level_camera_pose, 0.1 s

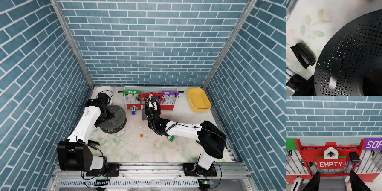R 69 667 500, 5 15 99, 100 -3 -4, 50. L -262 729 385, -17 98 14, 75 3 66, 75. Camera 893, 1 77 64, 100 -1 0
R517667375505515599600497496050 L434682346483598514575503566075

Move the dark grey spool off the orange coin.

R516664376503514599600500497050 L426679348481597515558499582035
